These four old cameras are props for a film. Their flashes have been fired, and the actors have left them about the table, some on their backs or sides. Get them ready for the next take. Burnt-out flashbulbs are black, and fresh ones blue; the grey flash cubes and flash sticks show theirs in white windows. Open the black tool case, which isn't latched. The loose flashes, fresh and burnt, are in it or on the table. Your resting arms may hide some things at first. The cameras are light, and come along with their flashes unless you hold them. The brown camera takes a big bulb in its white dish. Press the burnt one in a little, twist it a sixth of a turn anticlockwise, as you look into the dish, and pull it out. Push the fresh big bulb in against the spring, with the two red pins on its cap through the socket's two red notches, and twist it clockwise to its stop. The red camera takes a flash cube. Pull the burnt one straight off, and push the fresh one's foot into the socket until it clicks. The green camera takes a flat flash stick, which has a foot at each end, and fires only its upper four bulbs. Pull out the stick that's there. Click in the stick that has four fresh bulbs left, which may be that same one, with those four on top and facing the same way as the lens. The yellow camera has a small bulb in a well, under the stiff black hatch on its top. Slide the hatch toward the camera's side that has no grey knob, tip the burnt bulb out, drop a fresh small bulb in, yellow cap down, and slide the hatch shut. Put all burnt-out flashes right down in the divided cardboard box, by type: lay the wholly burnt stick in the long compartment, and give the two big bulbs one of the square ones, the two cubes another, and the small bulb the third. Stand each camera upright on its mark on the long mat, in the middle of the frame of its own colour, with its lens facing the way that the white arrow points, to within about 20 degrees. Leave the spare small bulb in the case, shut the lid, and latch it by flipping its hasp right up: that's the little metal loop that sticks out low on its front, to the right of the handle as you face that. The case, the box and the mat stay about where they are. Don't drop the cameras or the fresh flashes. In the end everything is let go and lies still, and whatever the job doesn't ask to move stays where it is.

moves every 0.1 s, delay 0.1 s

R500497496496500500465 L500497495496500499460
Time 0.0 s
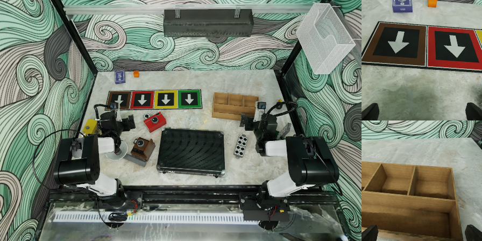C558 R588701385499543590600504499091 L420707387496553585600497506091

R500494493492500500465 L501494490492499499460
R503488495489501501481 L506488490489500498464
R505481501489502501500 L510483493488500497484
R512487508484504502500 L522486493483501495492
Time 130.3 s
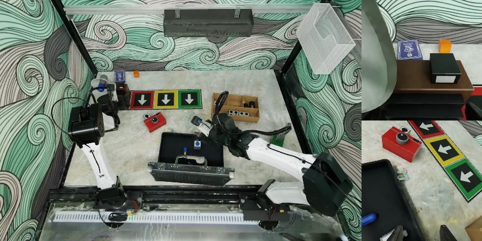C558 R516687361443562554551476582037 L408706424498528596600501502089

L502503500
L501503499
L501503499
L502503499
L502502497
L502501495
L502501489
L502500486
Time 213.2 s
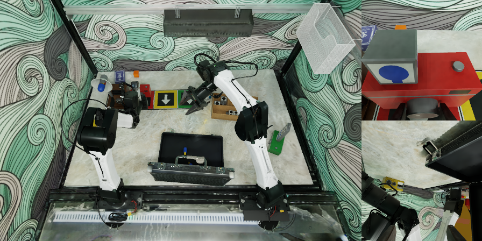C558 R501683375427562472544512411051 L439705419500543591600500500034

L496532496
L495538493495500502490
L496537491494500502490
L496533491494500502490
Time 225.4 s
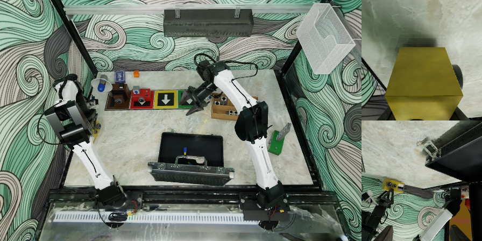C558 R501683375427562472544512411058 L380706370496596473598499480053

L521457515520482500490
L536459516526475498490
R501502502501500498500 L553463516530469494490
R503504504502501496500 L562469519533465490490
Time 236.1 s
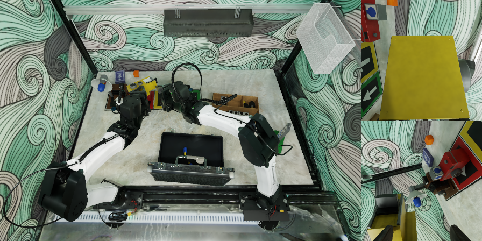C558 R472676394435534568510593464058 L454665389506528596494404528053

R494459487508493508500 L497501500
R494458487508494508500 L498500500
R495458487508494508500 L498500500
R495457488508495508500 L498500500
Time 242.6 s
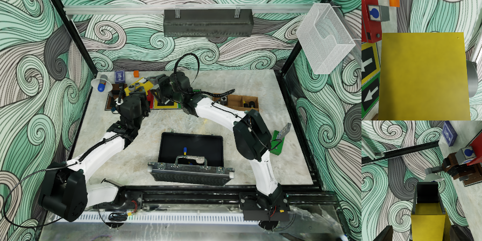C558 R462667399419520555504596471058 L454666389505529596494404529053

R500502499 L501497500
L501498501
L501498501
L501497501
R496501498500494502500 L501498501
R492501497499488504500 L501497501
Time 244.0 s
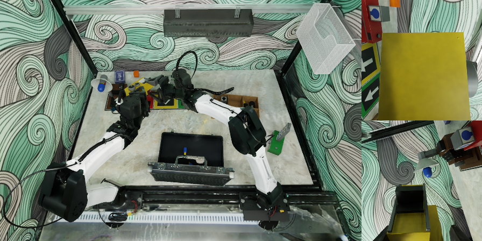C558 R459671398409519536506594467058 L454666389505529596494405529053

R498491504503499503500 L501498500
R498491504503499503500
R499492504502500502500
R500493504
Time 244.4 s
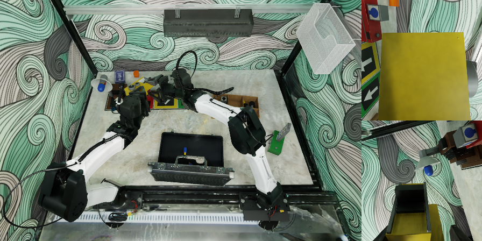C558 R458671398408518535506595468058 L454665389506528596494404529053

R501495504
R501497503
R501500502
hold
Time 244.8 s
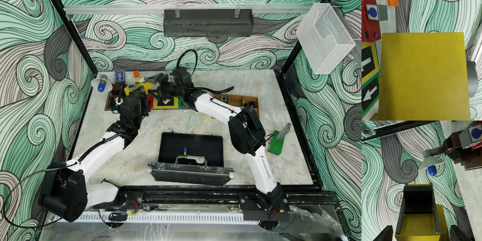C558 R458669399408516535505595469058 L454665389506528596494404528053

hold
hold
R500501500500500500460
R500501500500500500460
R500501500500500500479
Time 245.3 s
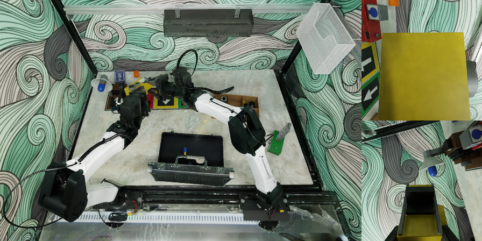C558 R458669400408515536504595470037 L454665389506528596494404529053

R500503499499500499485
R500503499499500500485
R500503499499500500485
R500503499
R500503499
R500503499
R500503500
R500503500
R500503499
R500503499
R500503499
R500503499
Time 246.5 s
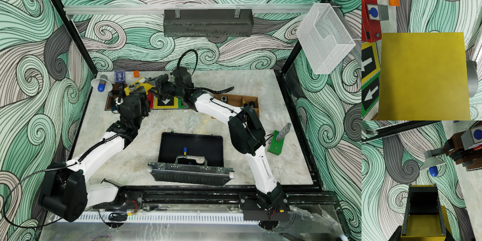C558 R458668400408515536504595470034 L454665389506529596495404529053

R500503500
R500503500
R500503499
R500503499
R500503500
R500503500
R500503499
R500502500
R500502500
R500502500
R500502500
R500502500
R500502500
R500502500
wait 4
L500498501501499500521
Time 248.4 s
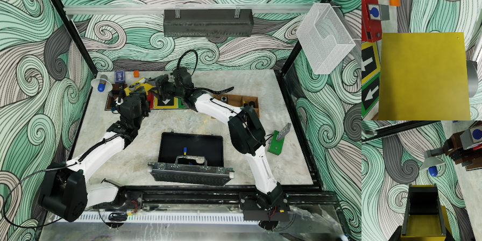C558 R458669400408515536504595470034 L454666389506529596494405529053

L500498501501499500521
L499499501500500501516
R500496500 L500504500498501503500
R500496500 L501504500498501503500
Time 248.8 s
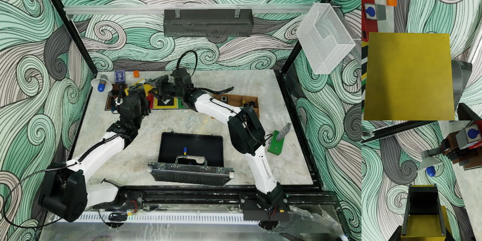C558 R458670399408516535504594467034 L454664389505527596491404527073

R500496500 L502504499498501503500
R500496500 L500505499498501503500
R500496500 L499505499498501503500
R500496500 L499505497498500503500
R500496500 L500505495497501503500
R500498499502499499490 L499505491497500503500
R500501498502499498490 L497506488497500503500
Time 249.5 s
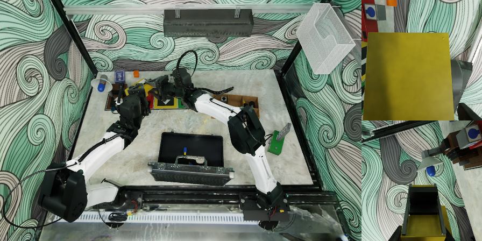C558 R458670399408516535504595468034 L454664389505527596492404527073

R510505512503500495490 L498507482495500503500
R521508527505502492490 L499509477494501503500
R536509548511503490490 L502511472490504503500
R548510563515503489490 L504521469484506503500
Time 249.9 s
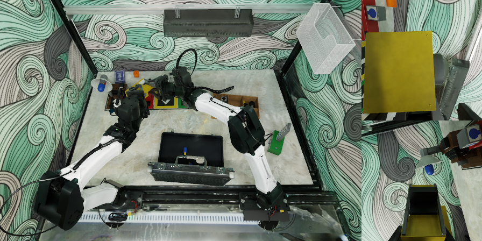C558 R460672401408519534510595471034 L453660384505525597492404525073

R551495561525499492490 L508533474473510502500
R545478551534493494490 L510534480466513499500
R531467528542485496490 L512527482462516495500
R518463512547480496490 L511528480458517492500
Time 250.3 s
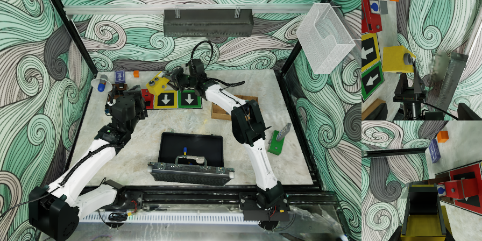C558 R478681421413527541521596483034 L454656379510531595492405532073

R510465494550477495490 L513537475452519489500
R504466484552475495490 L515542471448521486500
R507473475553476493490 L515544469445522482500
R511476469553477492490 L515544469444521479500
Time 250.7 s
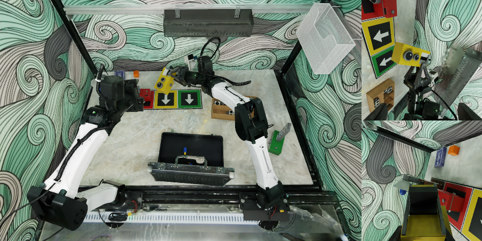C558 R485679426408521533530592525034 L454650379525551582489417555073

R519474463554480490490 L515544471445520476500
R523462460557481491490 L516542471448520475500
R513454451560479492490 L518543470454519474500
R501456445560477493490 L521541469459518474500
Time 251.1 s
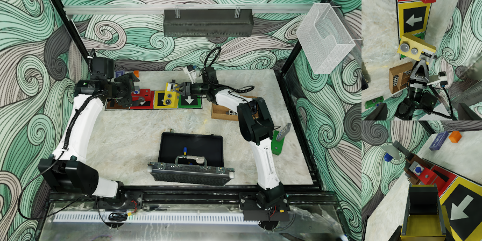C558 R490690417406528521535571560034 L454654381545571554487445583073

R481465439557475495490 L523543465464516477500
R464476433552472497490 L523541464469514479500
R451480431546471500490 L519529467475510484500
R450480433541472503490 L514522471479506488500
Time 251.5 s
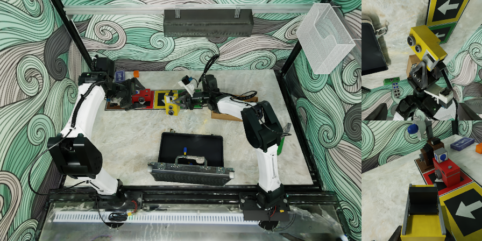C558 R486689399406532511521528594034 L458664378564572527494470595073

R459474445534477506490 L510517475482504491500
R468469457528481509490 L508516477482502492500
R481464475521487509490 L507517477482502493500
R490463487515492509490 L506517478482502493500
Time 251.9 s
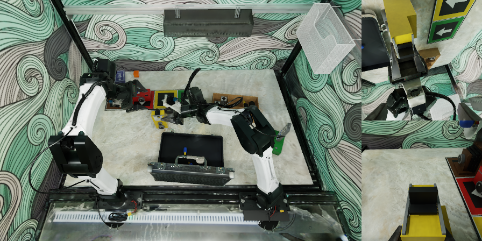C558 R473693382406534498499505600034 L459665376567570524496471596073

R496463495510496509490 L505516480483501494500
R498464497508497508490 L503511483487501496500
R498465497506497508490 L502505486491500498500
R498465497506497508490 L501501490494500499500
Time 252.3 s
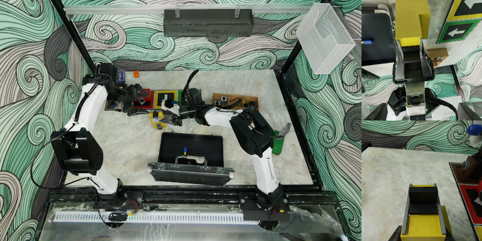C558 R470692380406533496494497600034 L461668373571569515496483598073

R498467497505498507490 L500500494496500500500
R499474498504498505490 L500500497
R499487499501499503490
R500499500
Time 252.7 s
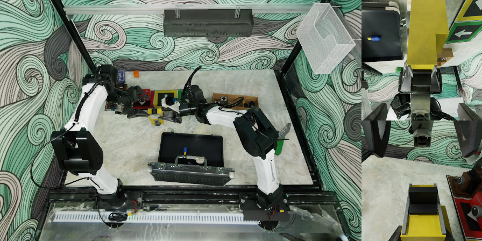C558 R470683379404527495492490599034 L461669370571569512496487599073

R500506501 L500499502
R500507501 L500499502
R500507501 L500499502
R500507501 L500499502
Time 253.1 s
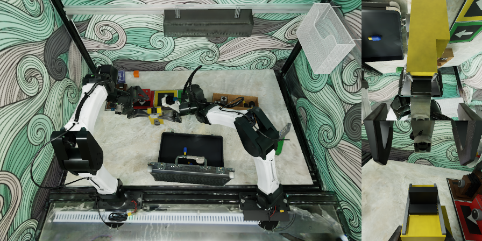C558 R470682378404526494492490599034 L461669370571569511496488599073

R500506501 L500499502
R500506501 L500499502
R500506501
R500506501
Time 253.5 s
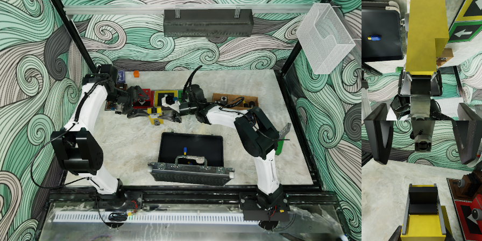C558 R470682379404526494492490599034 L461668370571569512496487599073

R500506501
R500506501
R500506501
R500506501
R500505501
R500503501
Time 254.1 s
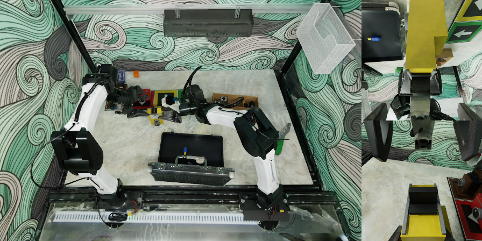C558 R470683379404526494492491599034 L461668370571570512496487599073

hold
hold
hold
L502503503502500499473
L505505506503499498473
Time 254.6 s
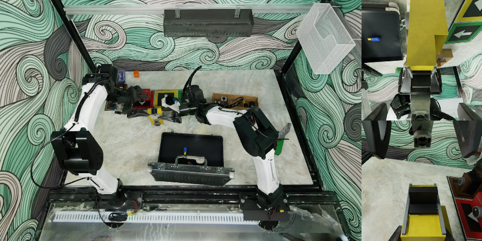C558 R470683379404527495492491599034 L461668371571570512496487599067

L508511506502499498487
L511515502
L513515499
L514514499500501498500
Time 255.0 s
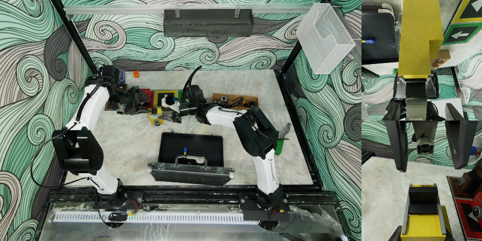C558 R470683379404527495492491599034 L462672372571569514495486599047

L512511498
L511509498
L509506497500501499500
L507504496
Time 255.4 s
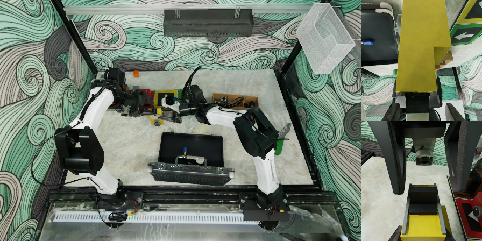C558 R470683379404527495492491599034 L465675373572568513495486599047

L505503496
L503503496
L503503495
L502502495
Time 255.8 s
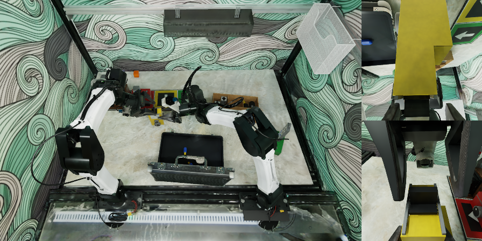C558 R470683379404527495492491599034 L466676373572568513495486599047

L502502495
L502502495
L502501495
L502499497
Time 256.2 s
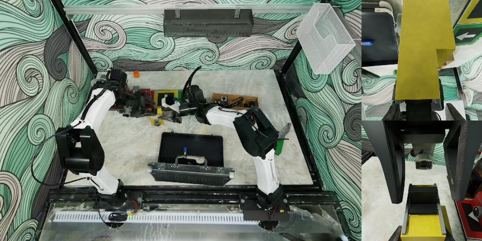C558 R470683379404527495492491599034 L467677372572568512495487599047

L501497498
L500496499
L500497499
hold
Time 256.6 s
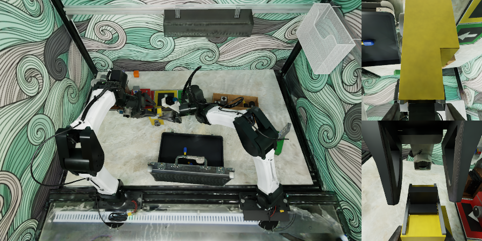C558 R470683379404527495492491599034 L467677372572568513496486599047

hold
hold
hold
L500500500499500500460
L500500500499500500460
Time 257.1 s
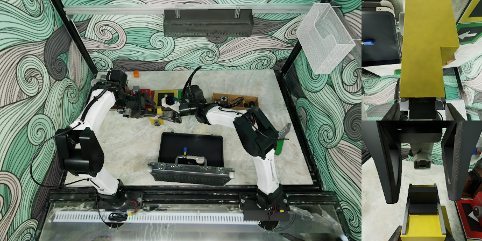C558 R470683379404527495492491599034 L467676372572568513496486599037

L500500500499500500473
L500500501499500500475
L500500501499500500475
L500500501499500500475
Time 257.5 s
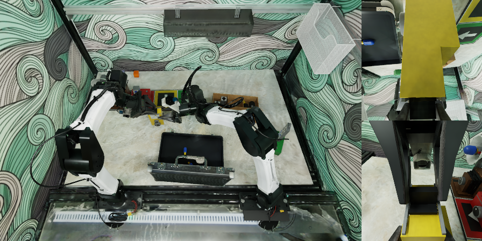C558 R470683379404527495492492599034 L467676372572568513496486599025

R501499500 L498500501
R503499500 L496500501
R504499500 L494500501
R506499500 L493500500
R508499500 L490500500
R510499500 L487500500
R512499500 L487500500
R513499500 L487500499
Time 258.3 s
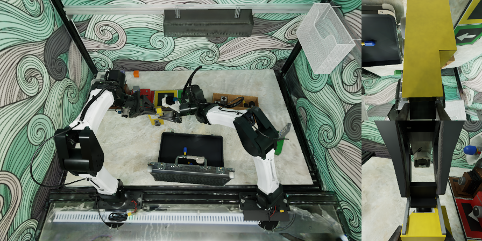C558 R470683379404526494492492599034 L465676372572568513495487599025

R513499500 L489500499
R512498500 L490499499
R511497499 L493498499
R509497499 L496498499
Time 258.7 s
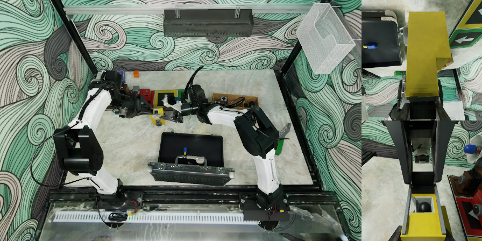C558 R471684379404526494491492599034 L462677372572569513495487599025

R509497499 L496498499
R509497499 L496498499
R507497499 L499498499
R504497499 L502498500
R504497499 L501498500
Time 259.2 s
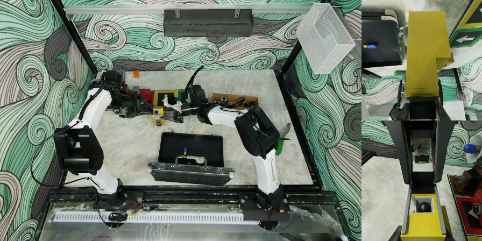C558 R472684379404526494492492599034 L463677371572568512495487599025

R504497499 L501498500
R504497500 L500498501
R504497500 L499498501
R504497500 L499498501
R504497500 L500498501
R503497500 L500498501
R502498500
hold
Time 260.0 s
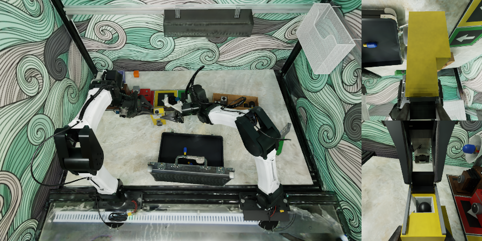C558 R472683379404527495492492599034 L463676372572568512496487599025

hold
hold
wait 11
L498500500500500500522
L498500500500500500522
